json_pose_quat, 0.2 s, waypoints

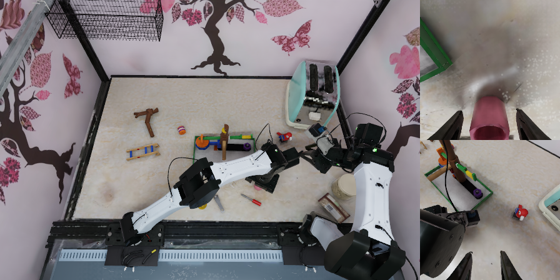R 238 -284 199, 50 50 -71, 70 -72 0, 33. L 185 -153 21, 1 0 -100, -47 -88 0, 61. Camera -120 42 918, 49 0 -87, 0 -100 0
{"right": {"position": [0.238, -0.284, 0.199], "rotation": [0.146, -0.856, -0.348, -0.354], "gripper": 0.033}, "left": {"position": [0.185, -0.153, 0.021], "rotation": [0.001, 0.970, -0.243, 0.003], "gripper": 0.061}}

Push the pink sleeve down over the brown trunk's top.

{"right": {"rotation": [0.146, -0.857, -0.347, -0.353], "gripper": 0.034}, "left": {"position": [0.185, -0.152, 0.018], "rotation": [-0.001, 0.970, -0.242, 0.004]}}
